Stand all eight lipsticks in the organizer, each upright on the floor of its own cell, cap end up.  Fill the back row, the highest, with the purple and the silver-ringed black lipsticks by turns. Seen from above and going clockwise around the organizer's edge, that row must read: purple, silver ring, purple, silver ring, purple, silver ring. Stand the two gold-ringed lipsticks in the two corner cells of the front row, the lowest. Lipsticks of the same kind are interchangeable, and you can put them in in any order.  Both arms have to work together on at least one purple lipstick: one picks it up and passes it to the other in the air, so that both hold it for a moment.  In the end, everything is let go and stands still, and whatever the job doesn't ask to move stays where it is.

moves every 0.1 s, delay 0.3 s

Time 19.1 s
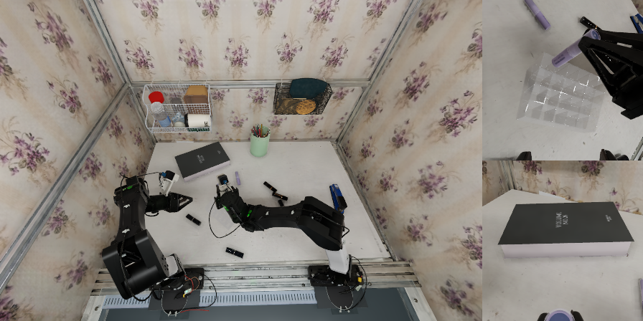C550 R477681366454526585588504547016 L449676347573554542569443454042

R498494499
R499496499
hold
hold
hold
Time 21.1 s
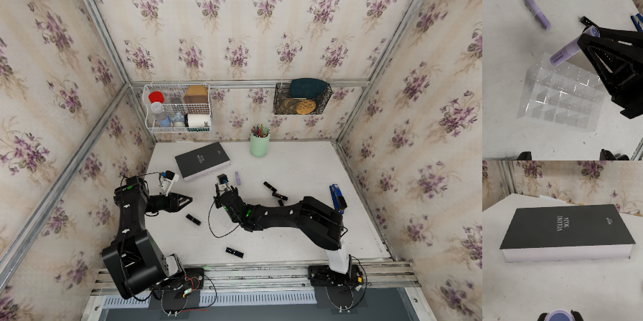C550 R476682367454525585589505546016 L449676347572555542569444455042

R499521502499499493500
R498520502500499493500
R498519502500499493500
R499521503500500493500
R499521503499500494500
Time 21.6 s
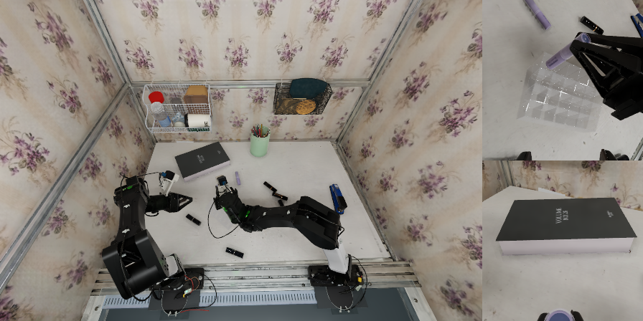C550 R476685367455527585589503546016 L449676347572555542569444455042

R499520503499500495500
R500520503498501496500
R501521503498501496500
R502521503498501497500
R503519502498501497500
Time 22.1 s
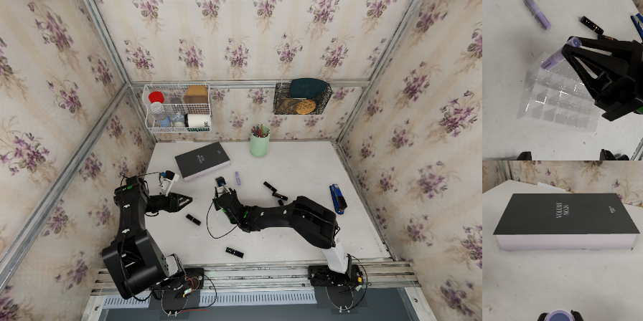C550 R475688368455529585589501546016 L449676347572555542569444455042

R503516502498501497500
R503514502498501497500
R503514502498501497500
R503514502498501497500
R503514502499501497500
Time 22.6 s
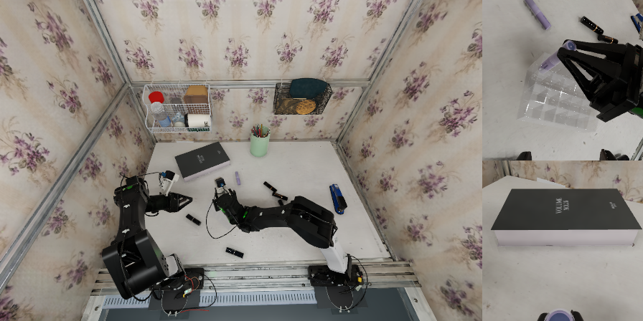C550 R475690368456529585589501546016 L449676347572555542569444455042

R502513502499500497500
R502510502
R502505502
R502501501
hold
hold
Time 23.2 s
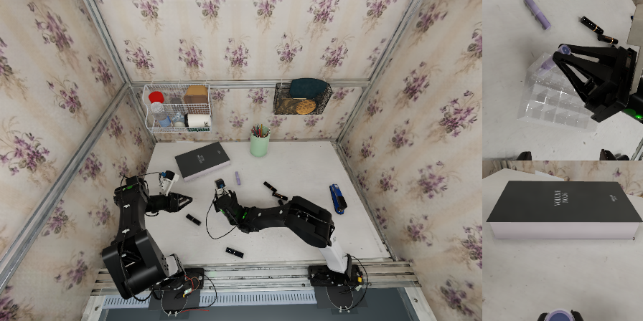C550 R475693368457531585589499546016 L449676347572555542569444455042

hold
R500501499500500500522
R500501499500500500522
R500501499500500500514
hold
hold
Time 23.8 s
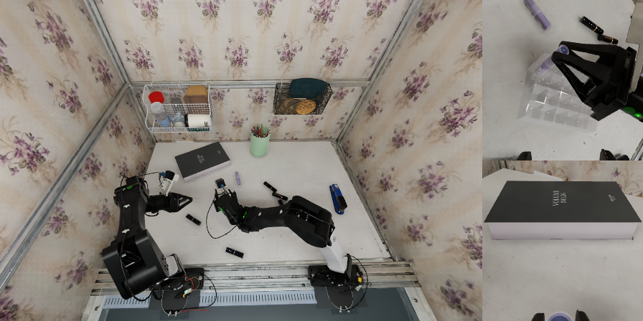C550 R476693368457531585589499545030 L449676347572555542569444455042

hold
R502493497500500501500
R503485494501499502500
R508475488500497501500
R511462483500496501500
R523464487493494494500
R534476492487493486500
R556502501477494477500
